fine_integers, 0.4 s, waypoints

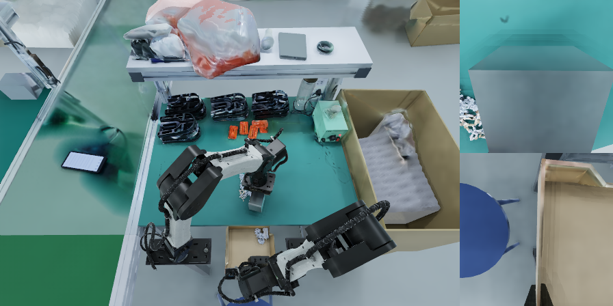R -61 -8 -58, 7 31 -95, 100 1 8, 2. L 199 -45 44, -6 -12 -99, -29 -95 14, 45. Camera -119 50 844, 51 1 -86, 0 -100 -2
-6092,-803,-5836,-20570,-21037,-4187,196,19945,-4505,4389,29752,-4427,-627,4465

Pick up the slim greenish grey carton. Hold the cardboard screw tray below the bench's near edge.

-6250,-659,-5837,-20523,-20981,-4170,0,24740,-2702,5624,29149,-10423,677,4048
